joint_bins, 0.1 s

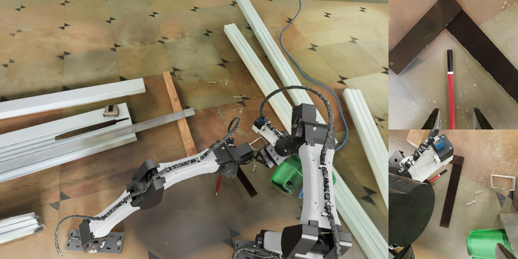R joints -6 80 88 -82 -19 -49, 277 -276 254, 30 30 -91, 70 -71 -1, 80. L joints -62 144 133 -65 -14 -48, 292 -158 66, 33 -9 -94, -21 -98 2, 33. Camera -113 -47 949, 55 2 -83, 6 -100 2

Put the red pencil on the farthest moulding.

128 128 128 128 128 128 219 128 128 128 128 128 128 87
